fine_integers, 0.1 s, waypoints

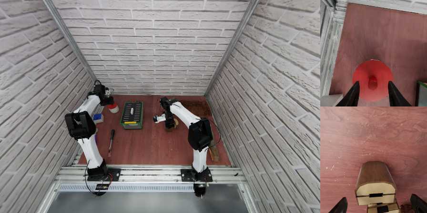R 347 -124 105, 3 1 -100, 99 16 3, 94. L 544 399 118, 51 9 -86, 17 -99 0, 45. Camera -52 -55 810, 62 -1 -78, 0 -100 1
34680,-12387,10545,20280,23789,501,9432,54415,39855,11791,-29732,-2547,-8304,4515

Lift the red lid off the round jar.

34859,-12281,10841,20308,23689,638,9452,54169,39965,9663,-29849,-2610,-8051,4580
